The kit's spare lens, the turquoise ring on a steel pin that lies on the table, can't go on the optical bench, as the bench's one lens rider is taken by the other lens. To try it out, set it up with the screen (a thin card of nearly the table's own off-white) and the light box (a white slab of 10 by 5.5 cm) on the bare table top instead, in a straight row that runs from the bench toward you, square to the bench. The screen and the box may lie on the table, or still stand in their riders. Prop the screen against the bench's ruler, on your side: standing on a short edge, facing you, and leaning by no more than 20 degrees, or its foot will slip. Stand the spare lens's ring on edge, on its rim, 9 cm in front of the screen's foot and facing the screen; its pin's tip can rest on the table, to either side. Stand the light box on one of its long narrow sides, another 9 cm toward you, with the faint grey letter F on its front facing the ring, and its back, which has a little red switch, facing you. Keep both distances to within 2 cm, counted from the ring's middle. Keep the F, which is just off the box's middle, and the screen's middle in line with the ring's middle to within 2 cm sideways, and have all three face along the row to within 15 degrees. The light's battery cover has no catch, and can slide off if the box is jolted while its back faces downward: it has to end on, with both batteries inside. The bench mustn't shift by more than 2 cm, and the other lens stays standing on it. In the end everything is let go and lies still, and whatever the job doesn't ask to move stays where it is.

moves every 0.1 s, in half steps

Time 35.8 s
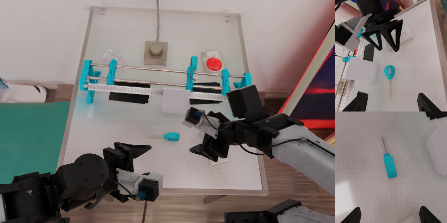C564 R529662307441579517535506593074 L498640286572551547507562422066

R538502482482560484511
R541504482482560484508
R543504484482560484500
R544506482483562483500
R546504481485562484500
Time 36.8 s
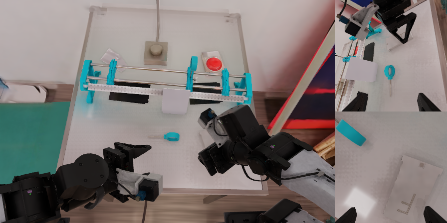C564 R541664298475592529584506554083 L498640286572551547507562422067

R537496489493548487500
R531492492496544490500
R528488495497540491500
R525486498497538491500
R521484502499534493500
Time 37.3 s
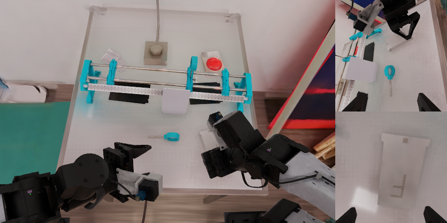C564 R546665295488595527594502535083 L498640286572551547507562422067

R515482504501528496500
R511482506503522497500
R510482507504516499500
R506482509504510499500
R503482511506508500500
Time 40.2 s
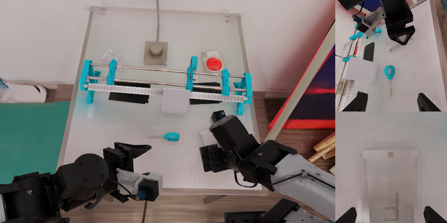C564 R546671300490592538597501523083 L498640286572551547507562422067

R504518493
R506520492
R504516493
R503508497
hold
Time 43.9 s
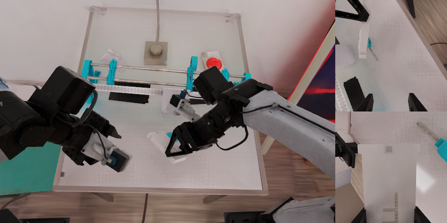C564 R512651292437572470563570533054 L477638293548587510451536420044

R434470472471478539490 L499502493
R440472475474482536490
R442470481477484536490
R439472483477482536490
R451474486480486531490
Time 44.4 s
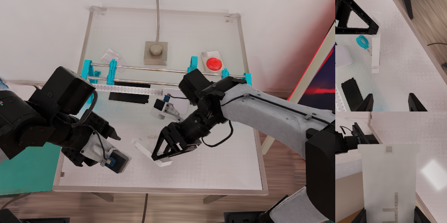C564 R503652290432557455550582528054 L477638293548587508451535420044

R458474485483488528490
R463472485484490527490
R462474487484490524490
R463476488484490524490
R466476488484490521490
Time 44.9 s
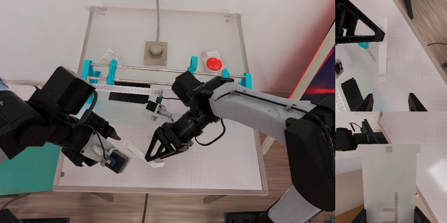C564 R499652289430549448542587525054 L477638293548587508451535420044

R469476488484492521490
R469476488484492521490
R475476488486494517490
R479476490487494515490
R483474491490496513490
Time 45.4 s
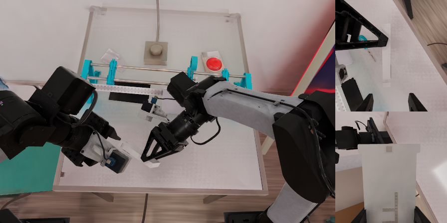C564 R496652289429544446537590524054 L477638293548587508451535420044

R486476491490496513490
R487478490489498511490
R487478490489498511490
R489480491489498508490
R492486494491498506490
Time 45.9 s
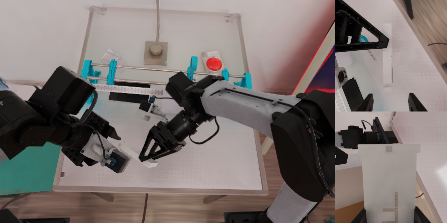C564 R494650288428540444533592522054 L477638293548587509451535420044

R496492496494500503490
R499496496
hold
hold
hold
hold
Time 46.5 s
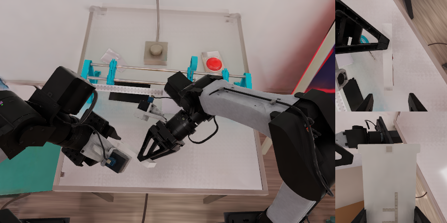C564 R494649287427538443532593520054 L477638293548587509451535420044

hold
hold
hold
hold
hold
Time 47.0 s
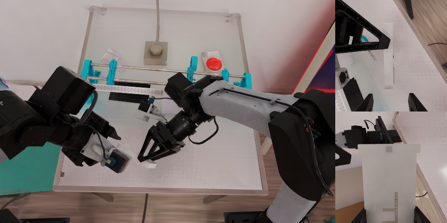C564 R494649287427538442533593519054 L477638293548587509451535420044

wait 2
L497506506497502494500
L494510511493504490500
L490522518485508479500
L491532517478512474500
L497530506481514477500
L510530490485516481500
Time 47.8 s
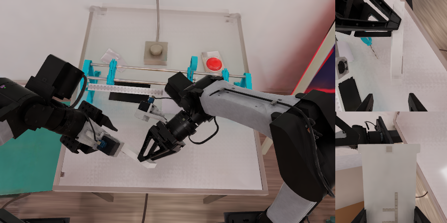C564 R494649287427538443533593519054 L474642299556583502454533418044

L519524482490514484500
L519526482492510489500
L516526485492506491500
L512522486493504493500
L510522485492504494500
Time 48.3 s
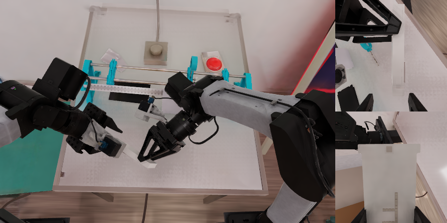C564 R494649287427538443533592520054 L477645299560580500452535419044

L513524482493504496500
L514526480492504497500
L510522482492502497500
L504516485490500498500
L502514484490498498500
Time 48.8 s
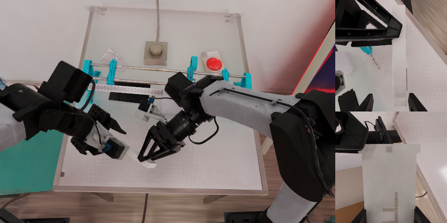C564 R494649287427538443533592520054 L479646299561580500451537421044

L499514482490498498500
L499514482490500498500
L497514480489500500500
L499508484492500500500
L500504489493500498500
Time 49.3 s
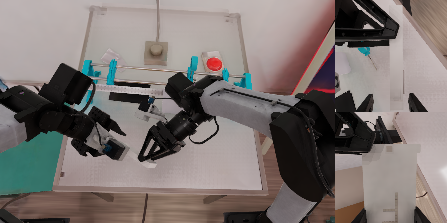C564 R494649287427538443533592520054 L479648298561579498452535420044

L499504490
L499504493
L499502496
hold
hold
hold
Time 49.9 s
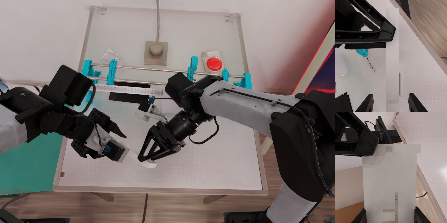C564 R494649287427538443533592520054 L479648297561579496452534419044

L500500500500500500460
L499500501500500500460
L500500500501500501476
L500500503500498500488
L500500503500498500488
L500500503500498500488
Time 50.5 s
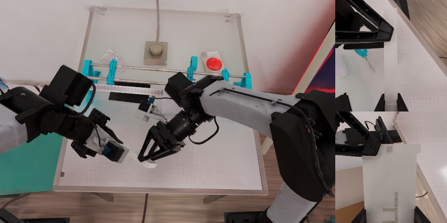C564 R494649287427538443533592519054 L479648297561579496451534419013

R500502500501500501530
R500502500501500501530
R501502501500500500520
hold
hold
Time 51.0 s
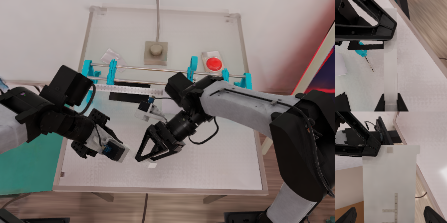C564 R494649287427538443532592520083 L479648297561579496452533418013

hold
R507496504
R513494510
R536486520503504494500
R556478529506506492500
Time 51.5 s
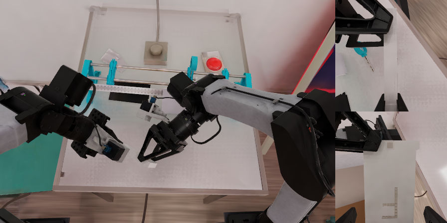C564 R497648288427538443533592521083 L479648297561579496452533418013

R576474532513512485500 L503500500501498501490
R586470523517516480500 L507502499500496503490
R576474513516514479500 L509504497499494504490
R582484504515514475500 L514506495496486510490
R586496503512516469500 L521510493493478513490
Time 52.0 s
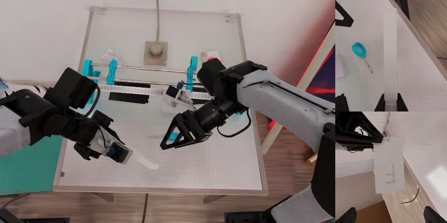C564 R511641294425551457542586529083 L481649295559581496453531417013

R583502503509516469500 L521510493491476514490
R586496503512518469500 L524512496490470515490
R590494504512520469500 L525514498487464518490
R585498501510518470500 L527512502488464517490
R588496501510518470500 L534510501487458518490
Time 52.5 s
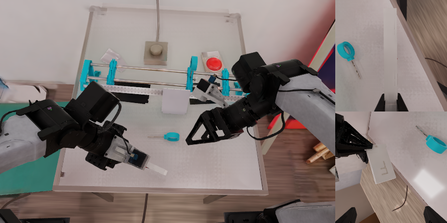C564 R526638297429566475558575532083 L486654291550587496461518410013

R588498501510518470500 L541506505487454518490
R569502500506514475500 L537496512491462511490
R555504497503510480500 L538496511491460511490
R541506496500508483500 L539500509488456514490
R530506496499506487500 L542508506487458513490
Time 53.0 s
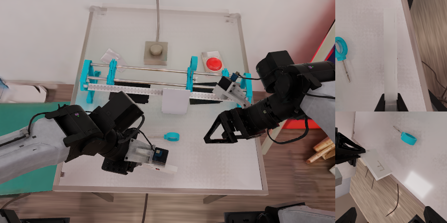C564 R537636298435575485569565532083 L493657288540592497479506402013

R520506497497504491500 L537514503487462513490
R513506496496502493500 L521512507491468508490
R509506497494502494500 L517508514497476503490
R509506497496502496500 L515502516501484499490
R507504499494502497500 L515504519504490499490
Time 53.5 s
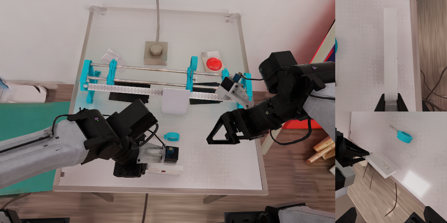C564 R538636297437577486570564532083 L495661287535594496492499400013

R507504499 L512508516504492499490
R504504499 L510510513504494499490
L508512511504496499490
L506514509
L504512507
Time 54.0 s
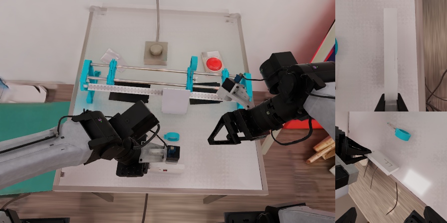C564 R539637297438577485571564530083 L496664288535593497493499400013

L504506507
L506502509
L506500509
L504500507
L503500506
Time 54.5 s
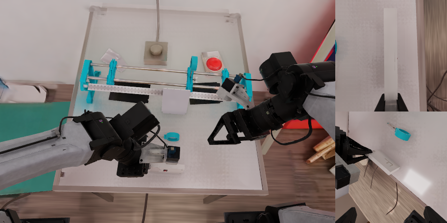C564 R539637297438577485571564530083 L496664288536593497494500400013

L503500506
L501500504
hold
hold
hold
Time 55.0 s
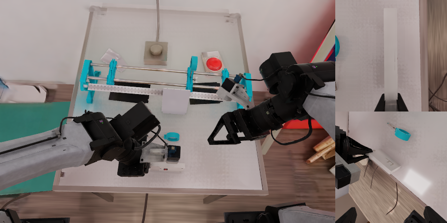C564 R539637297438577485571564530083 L497664289535593499495501400013

hold
L500504500
L500510500
L500510500500500500540
L499508499500500500540
L499504499500500500533
L497504497499500501506
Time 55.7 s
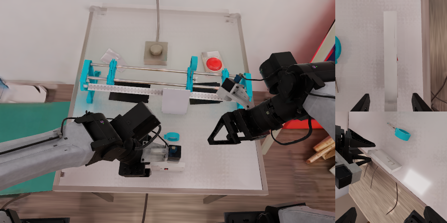C564 R539637297438577485571564530083 L497665289537593500495502400054

L494506497
L493506496
L493506496
L494504497
L493496498
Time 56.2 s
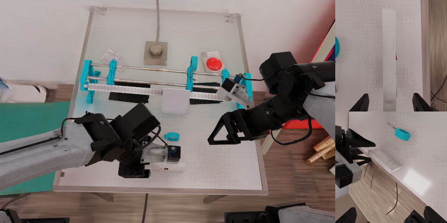C564 R539637297438577485571564530083 L497665289536593499495501400055

L492488500
L484468498
L479446498
L475412502
L476380510503500494500
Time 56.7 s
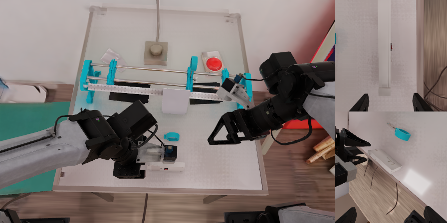C564 R539637297438577485571564530083 L493661288533594498496499400055

L480368508504502493500
L479374501
L478406491
L479430487
L482456487
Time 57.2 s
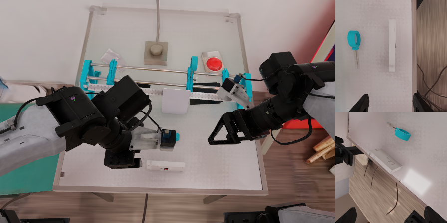C564 R539637297438577485571564530083 L492644290534594499497500400055

L489466491
L494468494501504496500
L499468499502504493500
L501468501503504492500
L503466503504504490500
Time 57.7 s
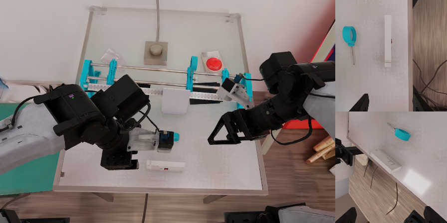C564 R539637297438577485571564530083 L490643289533594497496499400055

L504470501504502493500
L503480500503502494500
L501492499
hold
L499504499
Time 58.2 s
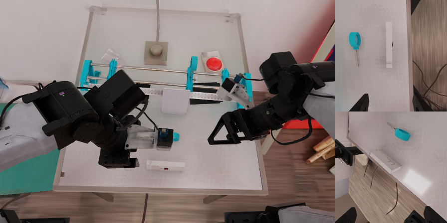C564 R539637297438577485571564530083 L491640289536593499495501400055

hold
L499504501
hold
hold
hold
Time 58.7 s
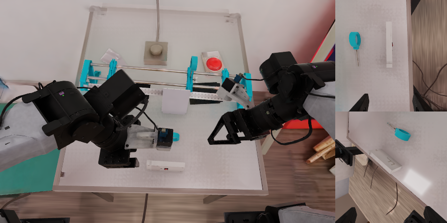C564 R539637297438577485571564530083 L491640289536593499495501400055

hold
hold
hold
hold
hold
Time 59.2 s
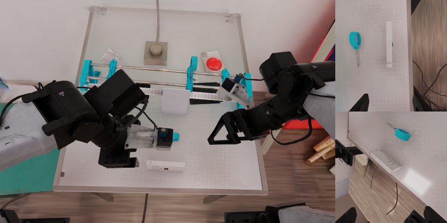C564 R539637297438577485571564530083 L491640289536593499495501400055

hold
hold
hold
hold
hold
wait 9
done
